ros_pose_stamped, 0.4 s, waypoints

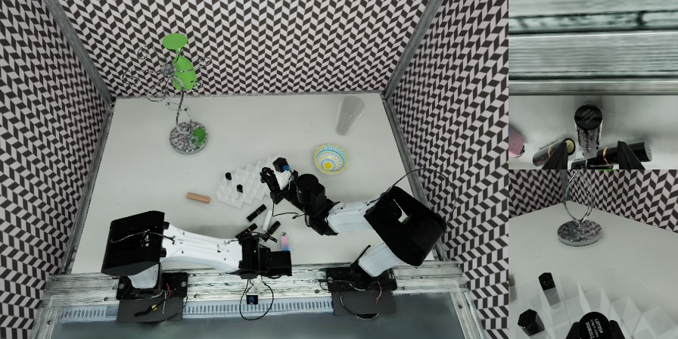R 298 -37 128, 72 65 -23, 67 -74 0, 19. L 70 8 37, 37 -7 -93, 4 100 -6, 37. Camera -155 16 933, 50 -2 -86, -3 -100 0
right_pose: {position: {x: 0.2982, y: -0.0366, z: 0.1278}, orientation: {x: -0.732, y: -0.281, z: -0.580, w: 0.222}}
right_gripper: {position: 0.0189}
left_pose: {position: {x: 0.0704, y: 0.0085, z: 0.0373}, orientation: {x: 0.017, y: 0.981, z: -0.033, w: 0.189}}
left_gripper: {position: 0.0365}

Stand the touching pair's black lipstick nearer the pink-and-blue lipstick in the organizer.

right_pose: {position: {x: 0.3018, y: -0.0342, z: 0.1088}, orientation: {x: -0.740, y: -0.281, z: -0.571, w: 0.216}}
right_gripper: {position: 0.0070}
left_pose: {position: {x: 0.0695, y: 0.0041, z: 0.0263}, orientation: {x: 0.025, y: 0.982, z: -0.012, w: 0.187}}
left_gripper: {position: 0.0373}
